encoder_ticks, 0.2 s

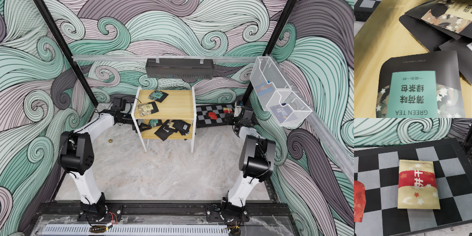R joints -16 106 67 7 -10 -6, 507 -418 138, 85 -6 -52, -7 -100 0, 84. L joints -8 110 85 -31 55 50, 427 102 175, 21 -85 -49, -97 -25 3, 80. Camera -133 -61 873, 65 0 -76, 0 -100 0
1862,3248,2807,2124,1935,1980,84,1952,3296,3016,1697,2673,2612,80

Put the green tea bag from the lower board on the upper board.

1862,3248,2807,2124,1935,1980,85,1998,3267,2955,1769,2735,2586,76
